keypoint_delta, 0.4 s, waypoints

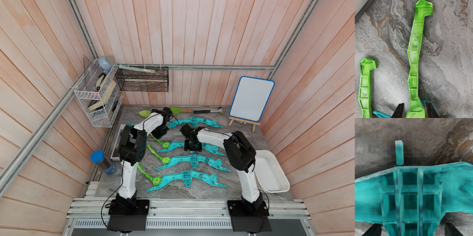R 110 869 469, 3 98 20, 100 -2 -6, 64. L -115 814 529, -18 98 12, 67 4 74, 21. Camera 886, 1 76 65, 100 -1 0

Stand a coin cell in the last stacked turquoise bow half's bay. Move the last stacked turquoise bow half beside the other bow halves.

R500490498493500501502501500 L470481510507503491498499518
